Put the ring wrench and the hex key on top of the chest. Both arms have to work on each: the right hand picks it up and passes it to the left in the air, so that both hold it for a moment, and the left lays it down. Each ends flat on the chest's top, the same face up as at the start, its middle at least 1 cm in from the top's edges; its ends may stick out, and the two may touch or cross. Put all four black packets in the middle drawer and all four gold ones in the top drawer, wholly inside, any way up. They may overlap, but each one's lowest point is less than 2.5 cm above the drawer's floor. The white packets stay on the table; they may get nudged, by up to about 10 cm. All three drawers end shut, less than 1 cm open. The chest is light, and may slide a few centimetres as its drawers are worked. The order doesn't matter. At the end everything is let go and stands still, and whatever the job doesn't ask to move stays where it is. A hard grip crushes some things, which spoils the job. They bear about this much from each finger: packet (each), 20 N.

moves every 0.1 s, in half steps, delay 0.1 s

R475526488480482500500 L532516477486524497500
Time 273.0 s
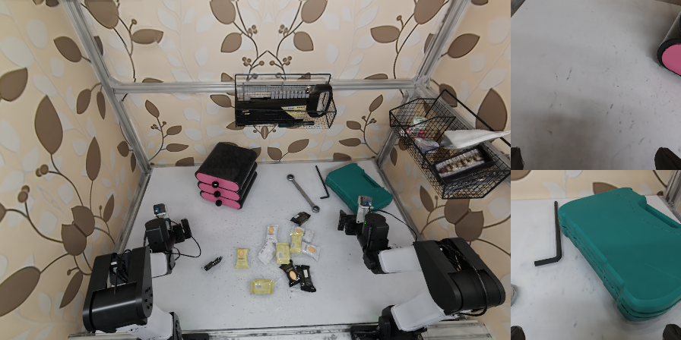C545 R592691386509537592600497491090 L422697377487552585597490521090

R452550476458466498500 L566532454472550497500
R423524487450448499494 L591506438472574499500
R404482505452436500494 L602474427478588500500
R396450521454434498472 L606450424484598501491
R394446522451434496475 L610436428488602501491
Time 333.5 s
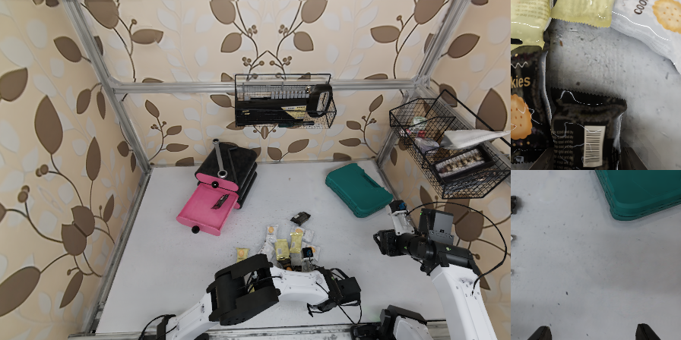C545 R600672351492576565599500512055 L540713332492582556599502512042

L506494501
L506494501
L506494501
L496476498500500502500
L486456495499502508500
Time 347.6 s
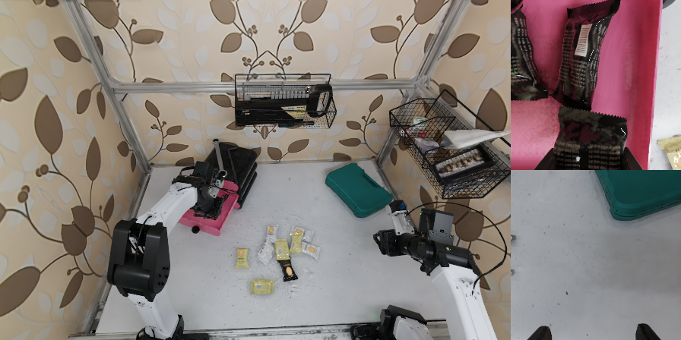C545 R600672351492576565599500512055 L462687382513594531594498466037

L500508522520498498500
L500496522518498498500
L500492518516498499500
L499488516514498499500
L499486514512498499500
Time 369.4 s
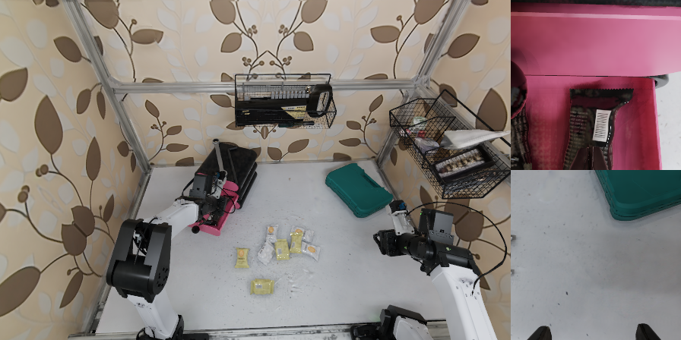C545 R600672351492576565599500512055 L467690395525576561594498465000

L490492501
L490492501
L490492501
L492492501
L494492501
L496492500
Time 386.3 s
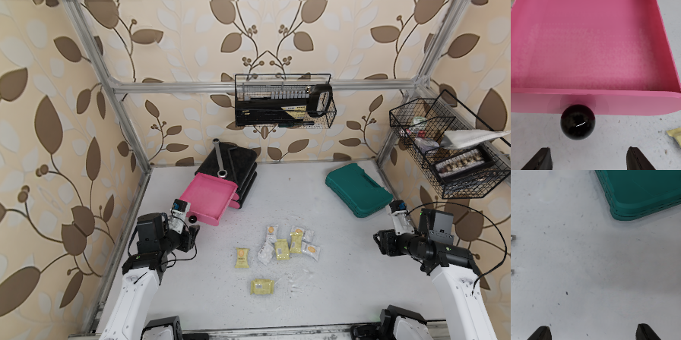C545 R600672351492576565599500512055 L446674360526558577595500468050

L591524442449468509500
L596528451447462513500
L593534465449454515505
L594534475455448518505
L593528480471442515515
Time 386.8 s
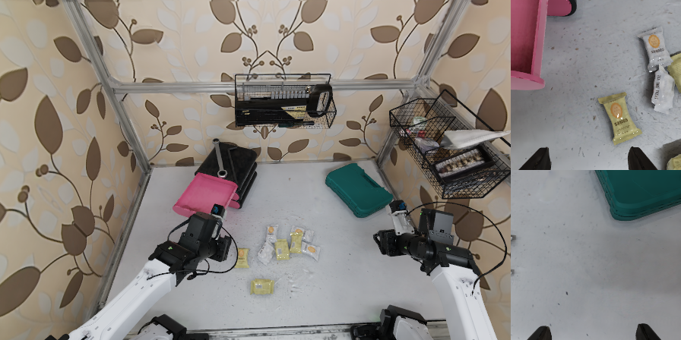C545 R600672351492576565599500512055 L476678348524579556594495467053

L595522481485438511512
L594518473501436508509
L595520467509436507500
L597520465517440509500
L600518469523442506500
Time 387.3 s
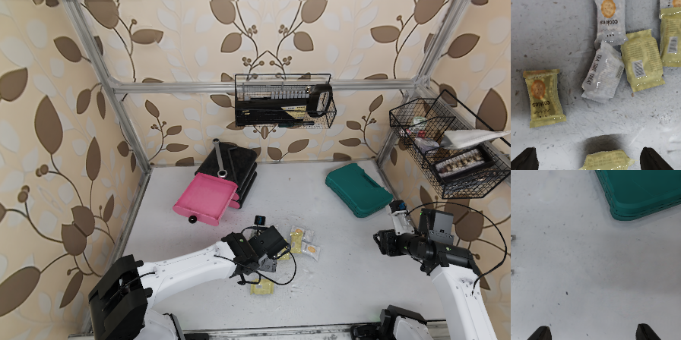C545 R600672351492576565599500512055 L505686339510588547599497484069

L597518485524450502500
L592520498526458498500
L550526520524466502500
L515532535521472506500
L483530538517478511500
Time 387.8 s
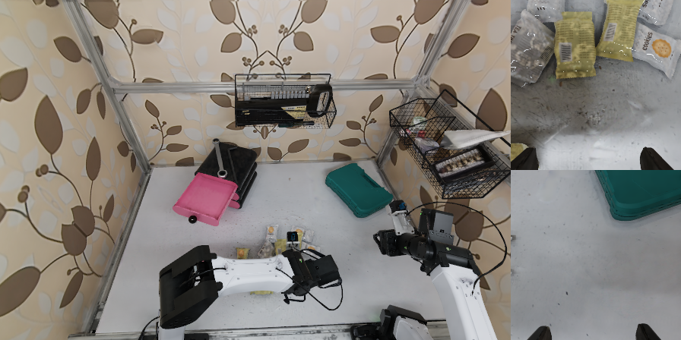C545 R600672351492576565599500512055 L528694333504585552600495500069

L475522534513484513500
L475510530513486511500
L470504527513486513500
L472504521513488513500
L472504519511488515500
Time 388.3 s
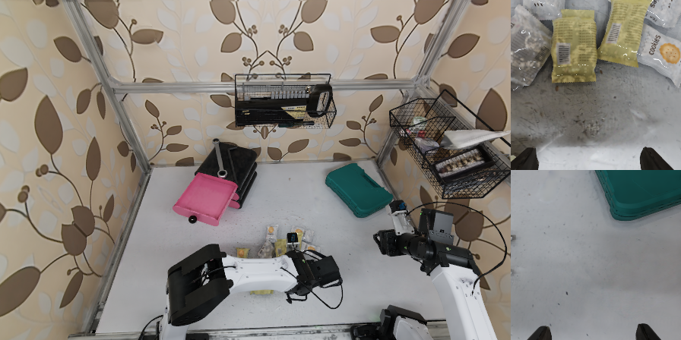C545 R600672351492576565599500512055 L529697335503585552600495503069

L472504519511488515500
L472504519511488515500
L476500518511490511500
L482492518511492507500
L489488513508496503500
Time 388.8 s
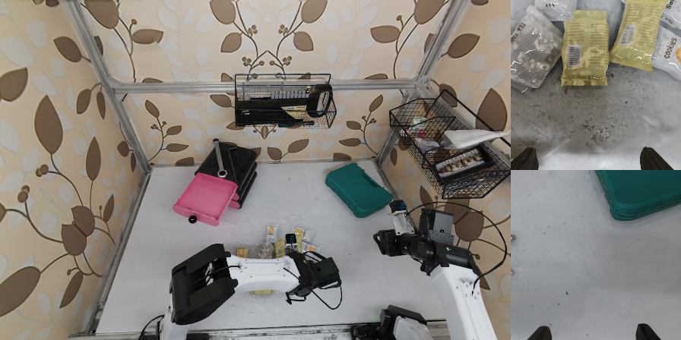C545 R600672351492576565599500512055 L527699336497584554600499507069

L495490509506498501500
L500494504
L502496502
hold
hold
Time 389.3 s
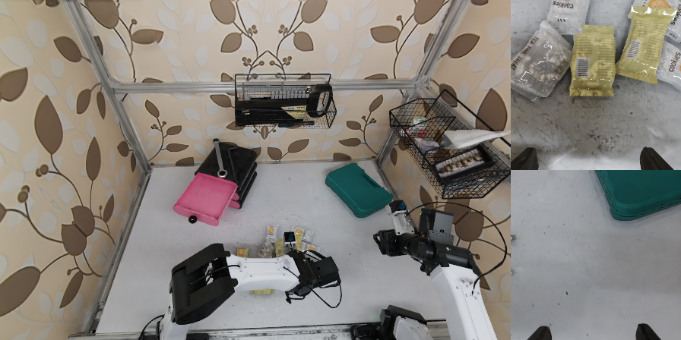C545 R600672351492576565599500512055 L525698337495582557600500509069

hold
L513510515500506496500
L525518534501512490500
L515540551501512492500
L499564558498510498500
L493582539494510505500
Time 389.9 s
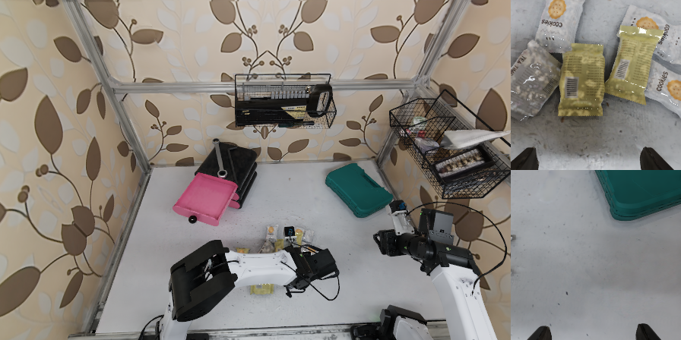C545 R600672351492576565599500512055 L527698344499580559600496508069

L498582518492512505500
L505570510492514503500
L505558512494512501500
L505542528494510501500
L498532542494506501500
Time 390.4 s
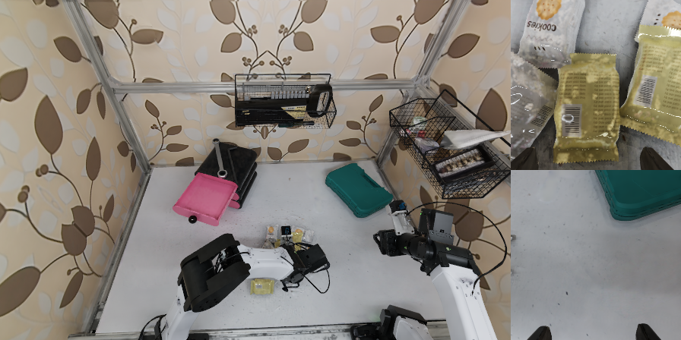C545 R600672351492576565599500512055 L525710350497581558600499506069

L499522538494504501500
L509514531496506496500
L513512515498506496500
L508518503498506498500
L508518497496506500500
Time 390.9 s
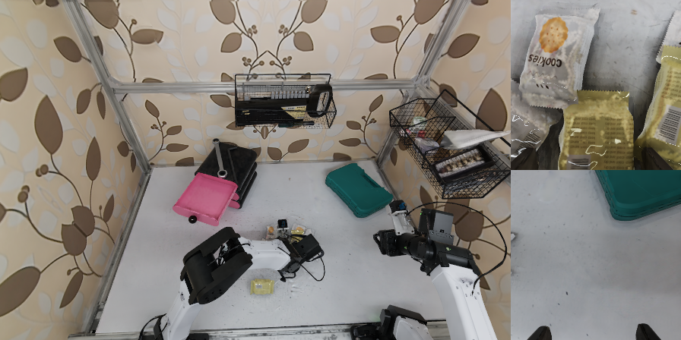C545 R600672351492576565599500512055 L523712357496581558600500507069

L506518495496506500500
L506516495496504500495
L506516495496504500495
L506516495496504500495
L506514495496504500495
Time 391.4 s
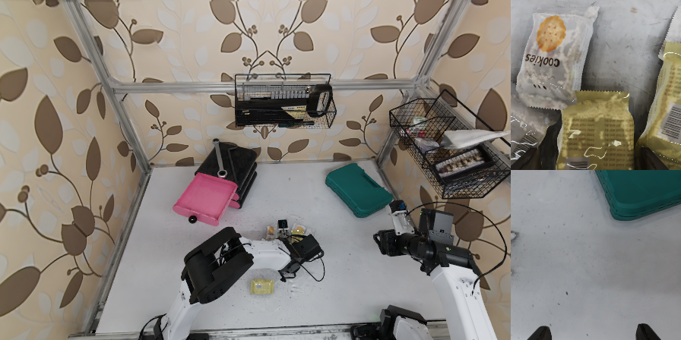C545 R600672351492576565599500512055 L523713357495581558600501507064

L508510497498504498495
L508506497498504498495
L506502497498502498495
L502502498498502498495
L500502498500502500495
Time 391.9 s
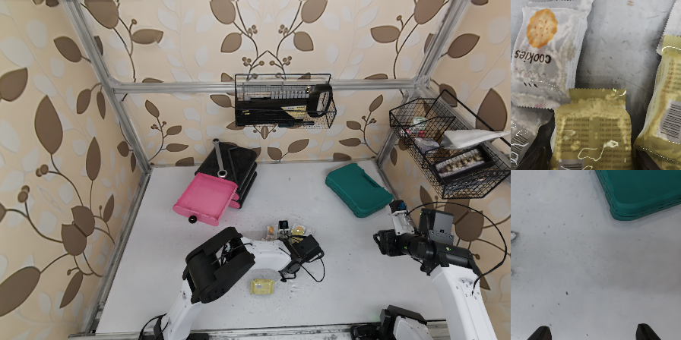C545 R600672351492576565599500512055 L523714357497582557600500505055

L500502498500500500495
L498502498500500500495
L496502498500500502495
L496502498500500502495
L496502498500500502495
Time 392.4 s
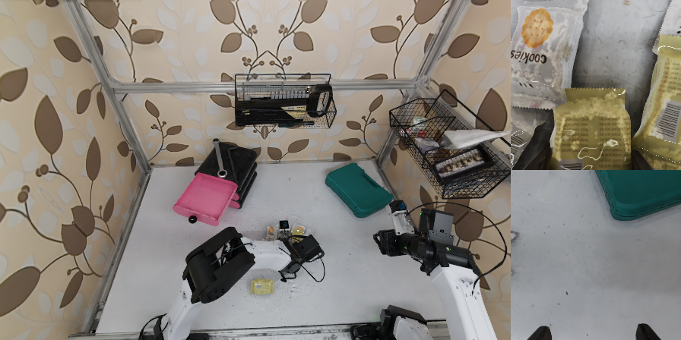C545 R600672351492576565599500512055 L524714357498582557600500505047

L496502498500500502495
L496502498500500502495
L496502498500500502495
L496502498500500502507
L496498498
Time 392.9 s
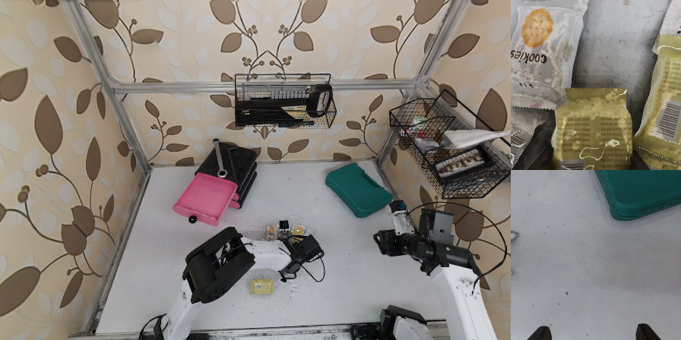C545 R600672351492576565599500512055 L524714357498582557600500505045

L496492498
L496492498
L496492498
L496492500
L496492500
L498492500
L498492500
L498492500
L500492500
L500492500
L502492502
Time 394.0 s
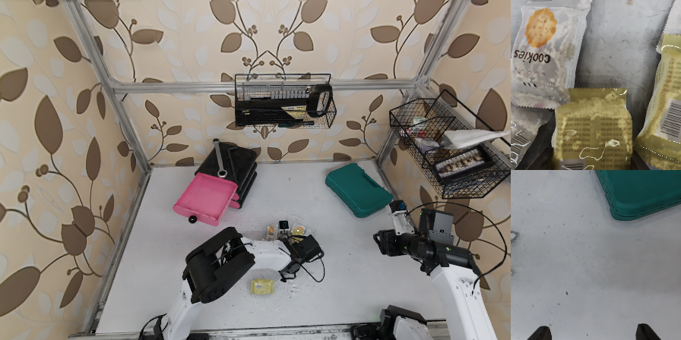C545 R600672351492576565599500512055 L523714357497582557600501505045

L502494502
L506494501
L506494503
L506494503
L494478497496500502500
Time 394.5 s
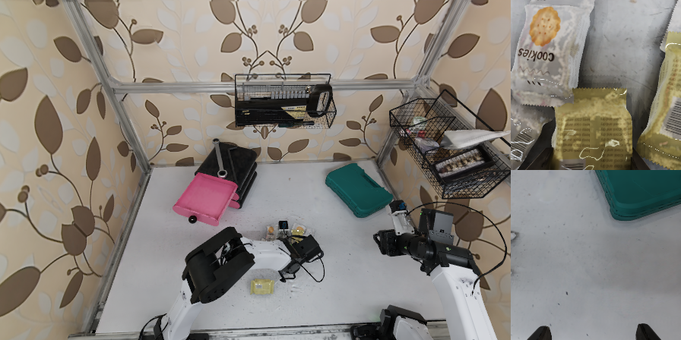C545 R600672351492576565599500512055 L523714357496582557600502505045

L481464488493502511500
L487426489491506507500
L499396494492512503500
L485374513492516499500
L460368528490518497500
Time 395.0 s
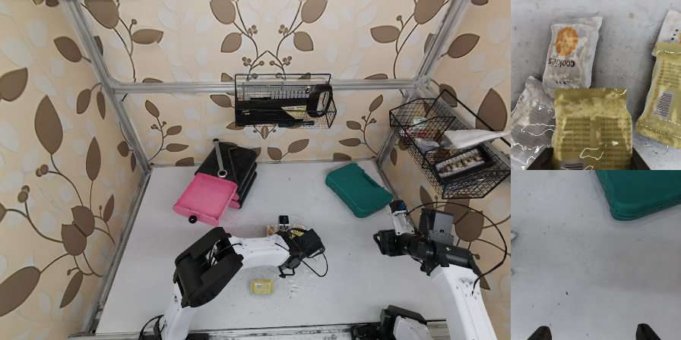C545 R600672351492576565599500512055 L521702356495583555600505501045

L424382543486520501500
L406398551482524504500
L400414549480528504500
L402422549480532504500
L402426545480536502500
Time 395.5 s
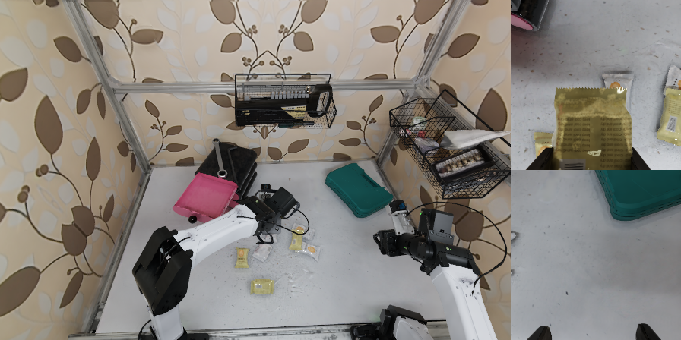C545 R600672351492576565599500512055 L503677367500586551600503495045

L404426545480540500500
L400430549482542498500
L398436553484542497500
L402464549486540497500
L408496546486538499500
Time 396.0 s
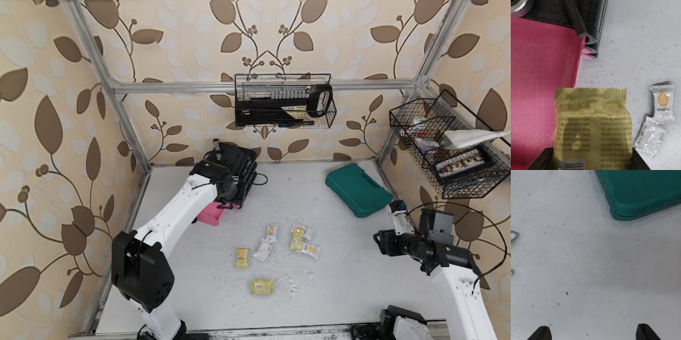C545 R600672351492576565599500512055 L478659381507589544598502482045

L435550538482534500500
L455580536480530500500
L495586551486524497500
L518584565490518495500
L535572575493512495500
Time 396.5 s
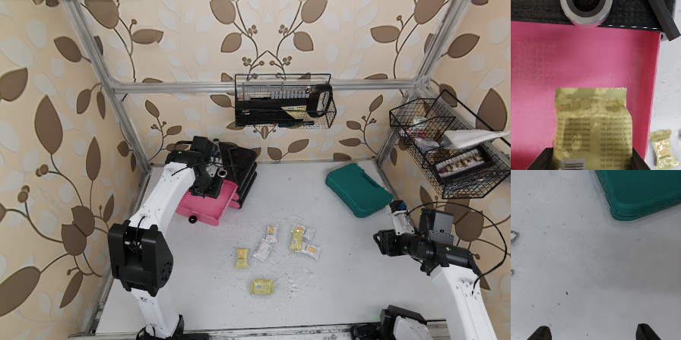C545 R600672351492576565599500512055 L462665387508594534595502470045

L540554583499508492500
L535530573505506491500
L533518559507504491500
L527518536505504493500
L522522522501502494500
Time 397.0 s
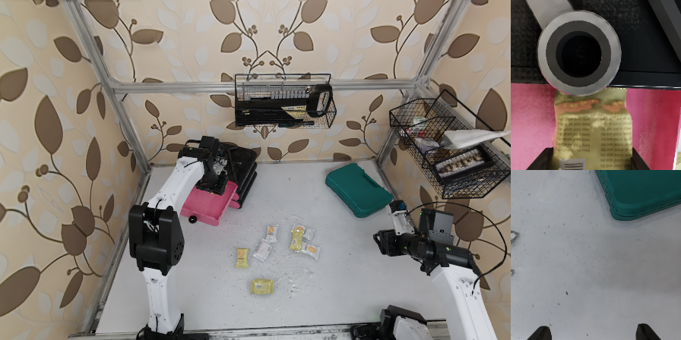C545 R600672351492576565599500512055 L464673397509594532595502468045

L520524516
L517524515
L517524515
L517524515
L517524515
L515522513
